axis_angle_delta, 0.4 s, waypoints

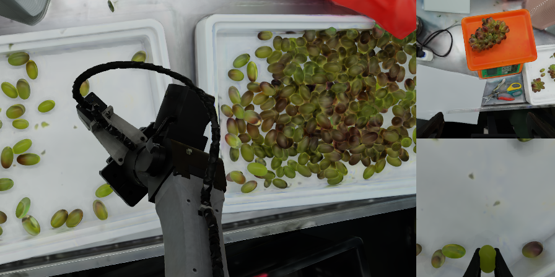R 312 -341 47, 0 0 -100, 64 -77 0, 16. L 275 254 385, 47 -1 -88, 0 -100 2, 93. Camera 377 -51 1054, -4 -38 -92, -4 -92 39

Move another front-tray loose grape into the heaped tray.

right position: 0.0 -2.3 2.3; rotation: 0.12 -0.14 -0.98 1.0; gripper: 1.6
left position: 0.0 0.0 0.0
